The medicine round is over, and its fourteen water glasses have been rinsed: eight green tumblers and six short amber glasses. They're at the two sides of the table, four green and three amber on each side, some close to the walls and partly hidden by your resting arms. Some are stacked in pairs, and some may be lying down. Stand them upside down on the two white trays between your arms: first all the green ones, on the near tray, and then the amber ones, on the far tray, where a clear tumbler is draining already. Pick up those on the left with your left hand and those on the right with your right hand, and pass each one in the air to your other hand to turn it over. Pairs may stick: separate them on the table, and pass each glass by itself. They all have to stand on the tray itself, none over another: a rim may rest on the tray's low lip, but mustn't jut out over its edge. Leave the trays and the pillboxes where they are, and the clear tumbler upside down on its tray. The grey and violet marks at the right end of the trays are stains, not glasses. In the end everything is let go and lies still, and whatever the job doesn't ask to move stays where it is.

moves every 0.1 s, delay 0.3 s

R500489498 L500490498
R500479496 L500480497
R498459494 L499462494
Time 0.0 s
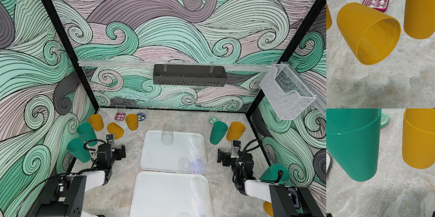C546 R589697359504544590600503494093 L430698365493551586600500508093

R497442493501499502500 L498447493
R490434492499498506500 L493438488501497500500
R483435488495497510500 L488441481498496500500
R471454484490494516500 L478452470494492499500
R461470481486492521500 L468462463491489498500
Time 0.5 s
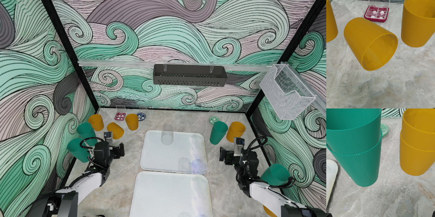C546 R589684357504542591600503494093 L430686363493549587600500508093

R461488482484492522500 L465478461490488498500
R464495485486492521500 L466488462490488497500
R467494488489494520500 L470495464491489497500
R467490490492494520500 L470496467492490497500
R467484493494494520500 L468492470495490498500
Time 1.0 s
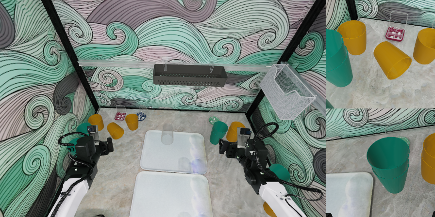C546 R579665354490546588598521500093 L419665354483549586598500520093

R468481495496494519500 L467489472497490498500
R464480495496493521500 L465493479497490499500
R460480494495492523500 L463496485497490499500
R468482496496494518500 L474497493498494500500
R466481496495494520500 L482500503499497500500
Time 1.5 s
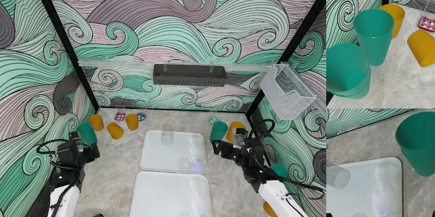C546 R568665351473551582590543503093 L404665342470557576593499537093

R463479495495493522500 L488501510500499501500
R457477494494492525500 L490497510
R455474495494491526500 L491491508503500503500
R454471496495491527500 L493485506505500503500
R454468496496492528500 L494484505505500503500
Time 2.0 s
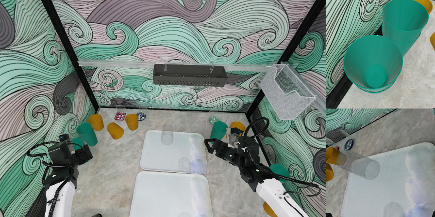C546 R554662348454548574575566504093 L395670340465563569589499545093

R454467496497492529500 L495485505505500503500
R454468496496492529500 L496486505504500503500
R455471495495492529500 L496486505504500503500
R455475494494491528500 L496486505504500503500
R458477493495492527500 L496486505504500503500
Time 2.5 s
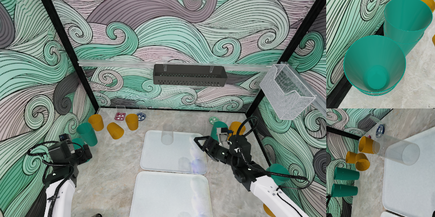C546 R539657347436538567554584504093 L395670341465563570589499545093

R462477494496493525500 L496486505504500503500
R470477495497494521500 L496486505504500503500
R475477496499495519500 L496486505504500503500
R480479496500496516500 L496487504504500503500
R482483495500496514500 L497490503503500502500
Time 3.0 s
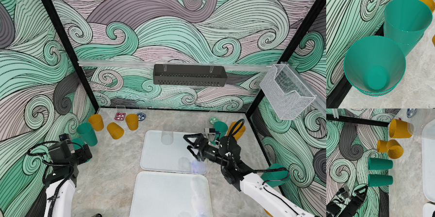C546 R524653345421522558526596499093 L395669341465562570589499545093

R484485496500496511500 L498495501
R487486497500497510500 L499497500
R488487497500497509500 L499497500
R488488496500497508500 L499497500
R488490496501497508500 L499497500
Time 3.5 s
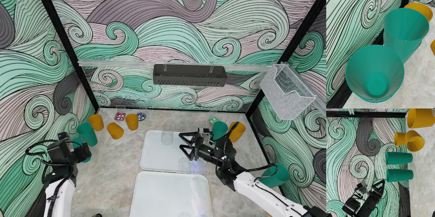C546 R517649345417510555511599497093 L394667342464560572589499545093

R490491497501498506500 L499498500
R493493498501498504500 L499498500
R496493498502499503500 L499498500
R497493499502499502500 L499498499
R497494499 L499498499
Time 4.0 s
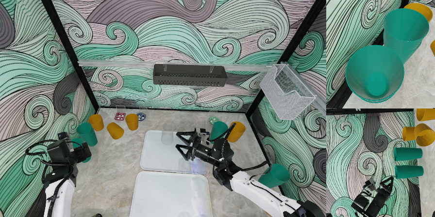C546 R514647344415505552503600496093 L394667342464560572589499545093

R497495499 L499498499
R497495499 L499498499
R497495499 L499498499
R497496499 L499498500
R498496499
R499497500
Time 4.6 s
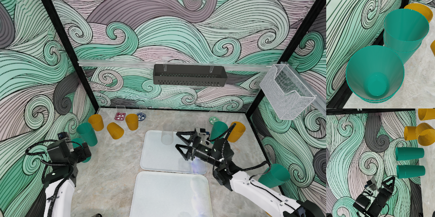C546 R513647344415504552502600496093 L394667342464559572589500545093

R499497500
R499497500
R499498500
R499498500
R499498500
R499498500
R500498500
R500498500
hold
hold
R500498501
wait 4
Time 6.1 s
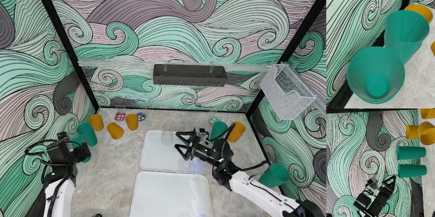C546 R513646344414503552502600497093 L394666342464559572589500545093

R500498500 L497507504
R500498500 L493513509
R500498500 L487524517
R500498500 L484537522
R500498500 L488534517
R500498500 L489529518
R500498500 L487520522
R500498500 L489516519
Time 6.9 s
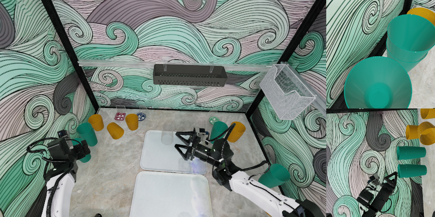C546 R513646344414503552502600497093 L390671347463559572589500546093

R500498500 L490511517
R500498500 L490501517
R500498500 L492498514
R500498500 L495501508
L499504502
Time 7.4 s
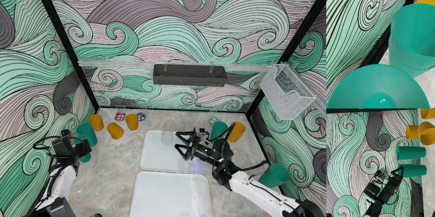C546 R513646344414503552502600497093 L386678354464560571589500546093

L500505501
L500505501499500500460
L500504500499500500460
L500505500499500500460
L500504500499500500460
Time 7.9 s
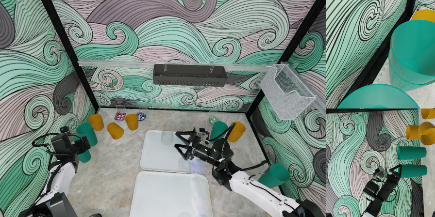C546 R513646344414503552501600497093 L385676357463558573589500545081

L501498500500500500460
L501493499501500501490
L501490499
L501487499502500501490
L501484499503500502490
L500482500504500502490
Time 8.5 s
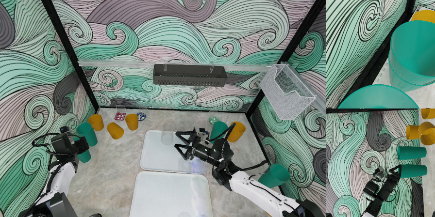C546 R513646344414503552501600497093 L385676357463558573589500545081

L500482500503500502490
L500483501503500502490
L500486501503500502490
L500489500
L500492500
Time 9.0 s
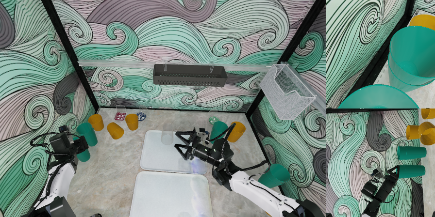C546 R513646344414503552501600497093 L385672356463556574589500545081

L500492500
L500493500
L500493500
L500493500
L500493500
L500493500
L500494500
L500496501
L500498501
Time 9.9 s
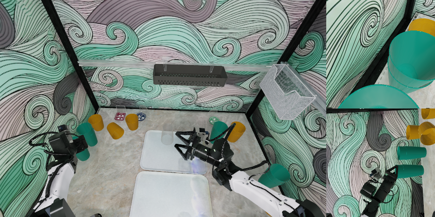C546 R513646344414503552501600497093 L385671356462555574589500545081

hold
hold
hold
hold
hold
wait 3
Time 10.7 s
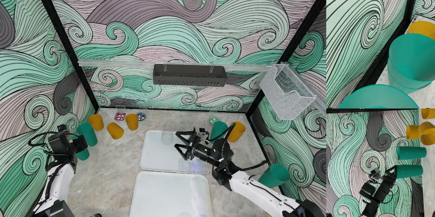C546 R513646344414503552501600497093 L385670356462554575589500545081

hold
hold
L501490499
L502479498
L504466495502500501490
L506460491504500502490
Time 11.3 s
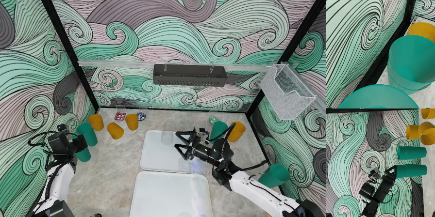C546 R513646344414503552501600497093 L385669356462554575589500545081

L507472489503500501490
L512477490504501499490
L517479491505502497490
L516485493503502496490
L526492498503504488490
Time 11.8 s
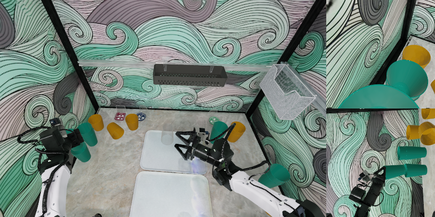C546 R513646344414503552501600497093 L386652355459544580589500545081

L537501504502507480490
L546510506501509474490
L550513506501510471490
L550512505501509470490
L551509505501509470490
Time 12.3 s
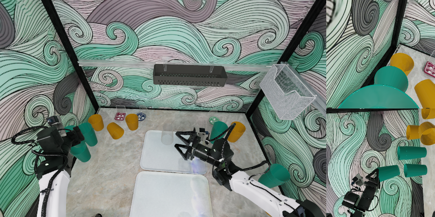C546 R513646344414503552501600497093 L393645353465541584590490542081

L551508505501509469490
L551506504501509469490
L550506504501509469490
L551506504501509469490
L551507504501510470490
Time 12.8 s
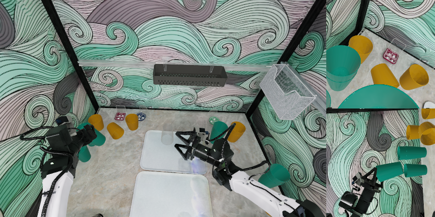C546 R513646344414503552501600497093 L411646355490546588587461530081

L551509504500510470490
L550511505500510470490
L550511505500509470490
L549509505501509470490
L549507506502509470490
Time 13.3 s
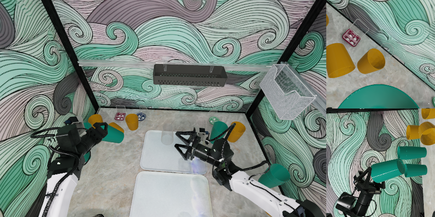C546 R513646344414503552501600497093 L429644357515542590573434519081

L548504506502509470490
L548502506502509470490
L547501507502509470490
L547503508502509470490
L547505508501509471490
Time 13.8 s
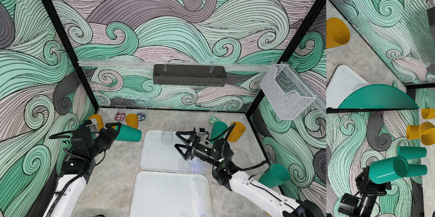C546 R513646344414503552501600497093 L447646358537531587549413510081

L547505506501509472490
L534502504501506478490
L528501502502504482490
L523501500501502486490
L524505499500502488490
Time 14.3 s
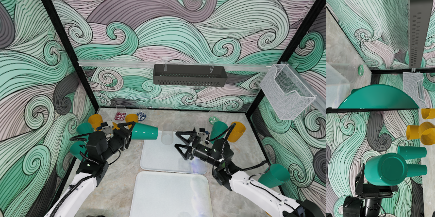C546 R513646344414503552501600497093 L466646359555515582520402504081

L521509498498502490490
L515511500497500492490
L511513500497499494490
L510514499497499496490
L509516498496499498490
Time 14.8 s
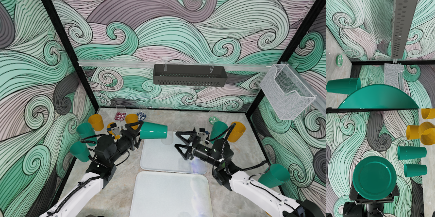C546 R513646344414503552501600497093 L476643358561503579505400499081

L508517498495499498490
L508517498495500498490
L507517499495500499490
L505517499495500499490
L503517500495499499490
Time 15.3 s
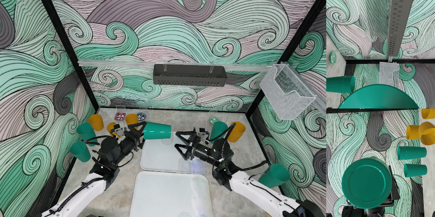C546 R513646344414503552501600497093 L480642357561499579501400498081

L502517500496499499490
L502517500496500500490
L502518500496500500490
L502517500495500500490
L502518500495500500490
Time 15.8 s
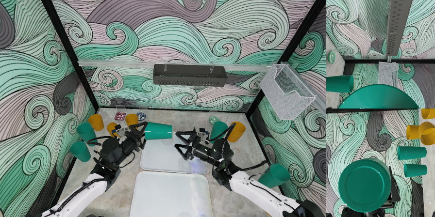C546 R513646344414503552501600497093 L481642356561499579500400498081

L502518500495500500490
L502518500495500500490
L502518500495500500490
L502518500495501500490
L502516501496500500490
L501511501497500500490
L501506500
L501504500
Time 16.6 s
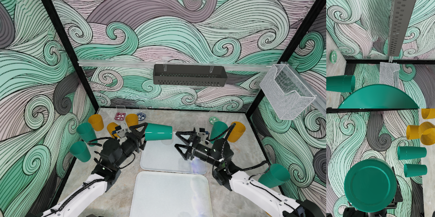C546 R513646344414503552501600497093 L481645356561501579501400501081

L501504500
L501504500
L501504500
L501504500
L501504500
L500504500
L500504500
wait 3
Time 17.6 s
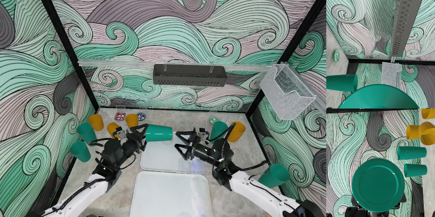C546 R513646344414503552501600497093 L482646356561502579500400502081

hold
L502501494
L505503488
L513502484
L519496483
L521491485
L518492488
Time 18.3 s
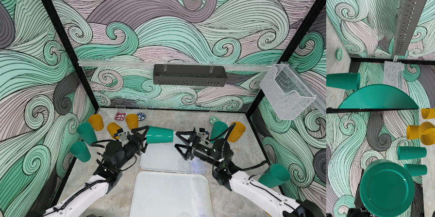C546 R513646344414503552501600497093 L483648354561504579501400504081

L512493492501497499490
L508493495501496499490
R500500500500500501460 L502493498501496499490
R500500500500500501460 L499493500501497499490
R500499500500500501460 L496495501
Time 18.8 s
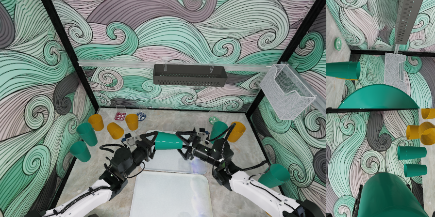C546 R513646344414503552501600497093 L493648348563503577501400503081

R500498500501500501460 L497498502
R500498500501500501460 L497498502
R500498500501500501460 L497498502
R500498500 L496498502500498501514
R500498500 L496498501500498501512
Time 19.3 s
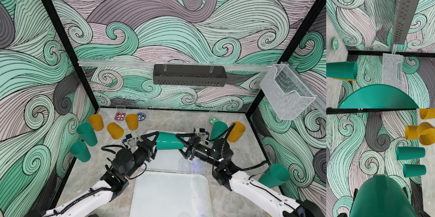C546 R513646344415504552502600496065 L494647347562501578500400502081

R500498500 L495498501500498501511
R500498500 L496498501
R510499496502499500490 L487498496
R520500493502499498490 L478498492
R519505485503497493490 L465501490499500504500
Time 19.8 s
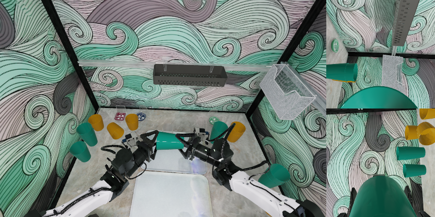C546 R513646344415504552502600496065 L493647347561501579500400502091

R514509480504497487490 L458508490496500508500
R505516478503496485490 L463515491494501511500
R501526475502495480490 L466522493492502517500
R498532471502494476490 L467528496490502523500
R497530476500495479490 L476527498490502521500
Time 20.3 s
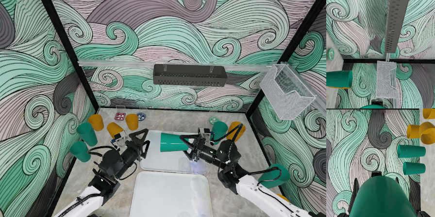C546 R517643340414503551505600502065 L481642346557498582499400498091

R498527474502495477490 L475519498491502522500
R499525475504496476490 L471514498492502523500
R500518480504497480490 L474510498494502519500
R501518478505497479490 L472510497494501520500
R502520477505497477490 L471513496493502522500
